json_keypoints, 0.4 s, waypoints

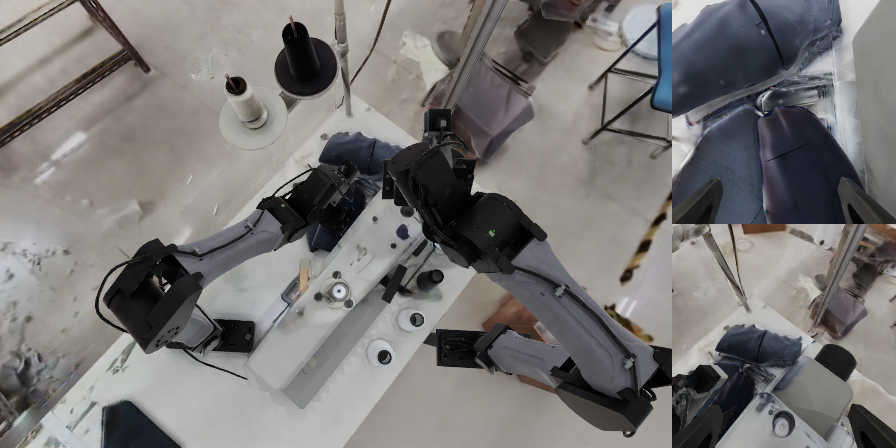R 311 -111 306, 74 2 -67, 4 -100 1, 91. L 318 36 66, 44 -37 -82, -63 -78 1, 88. Camera 48 5 890, 25 4 -97, 5 -100 -2
{"right": {"points": [222.5, -113.8, 387.3, 309.0, -55.3, 306.0, 313.4, -166.6, 307.0]}, "left": {"points": [264.8, 80.1, 164.7, 284.1, -5.8, 67.0, 351.7, 78.0, 66.0]}}

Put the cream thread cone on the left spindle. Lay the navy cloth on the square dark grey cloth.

{"right": {"points": [222.5, -113.8, 387.7, 309.2, -55.0, 306.8, 313.6, -166.8, 307.5]}, "left": {"points": [272.7, 61.5, 160.6, 293.9, -23.2, 62.6, 359.8, 60.3, 62.4]}}
